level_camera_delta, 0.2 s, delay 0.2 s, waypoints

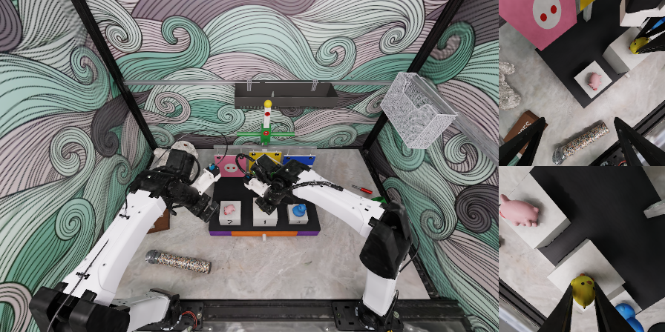R 55 649 364, -20 96 17, 65 0 76, 30. L -141 579 340, 28 89 34, 77 0 -64, 96. Camera 792, 0 76 65, 100 0 0

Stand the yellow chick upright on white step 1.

R502504499500500500521 L501500500500501499501
